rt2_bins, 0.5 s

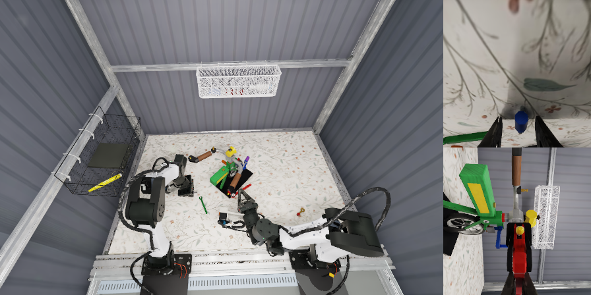R 214 -6 211, 96 26 5, -6 3 100, 7. L 316 226 14, 1 -26 -97, 100 6 0, 36. Camera -118 74 898, 64 -1 -77, -3 -100 -1

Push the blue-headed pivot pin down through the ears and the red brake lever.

0 128 128 128 128 128 128 255 128 126 127 128 128 128 156
